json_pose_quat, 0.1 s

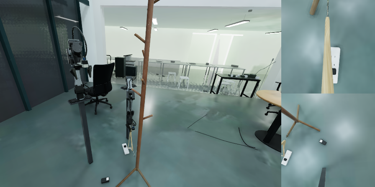R 281 -358 1178, 46 -1 -89, 0 -100 1, 93. L 267 118 418, 22 -9 -97, -35 -94 1, 12. Camera 1148 -680 1417, -63 67 -38, 71 70 5
{"right": {"position": [0.281, -0.358, 1.178], "rotation": [0.005, 0.972, 0.000, 0.236], "gripper": 0.093}, "left": {"position": [0.267, 0.118, 0.418], "rotation": [0.025, 0.977, -0.178, 0.116], "gripper": 0.012}}

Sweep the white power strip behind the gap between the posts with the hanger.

{"right": {"position": [0.280, -0.358, 1.178]}, "left": {"position": [0.288, 0.113, 0.422], "rotation": [0.024, 0.963, -0.228, 0.139], "gripper": 0.000}}
